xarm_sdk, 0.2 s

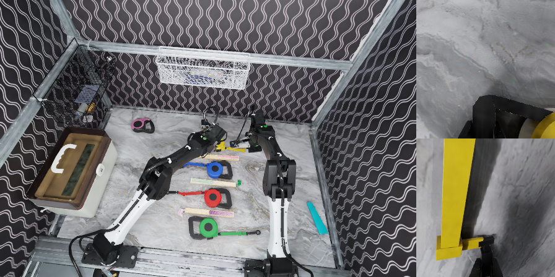R 564 -229 13, 33 7 -94, 92 20 33, 10. L 549 9 31, 63 17 -75, 21 -98 -4, 19. Camera -90 -47 995, 57 3 -82, 9 -100 3
right.set_servo_cartesian([563.8, -229.1, 13.2, 160.5, 0.1, 102.5])
right.set_gripper_position(89)
left.set_servo_cartesian([549.3, 9.4, 31.2, -176.6, -41.0, 10.2])
left.set_gripper_position(174)

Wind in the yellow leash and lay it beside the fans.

right.set_servo_cartesian([558.9, -231.1, 7.3, 161.4, 0.0, 102.5])
right.set_gripper_position(0)
left.set_servo_cartesian([558.1, 4.7, 25.7, -179.1, -42.7, 12.3])
left.set_gripper_position(0)
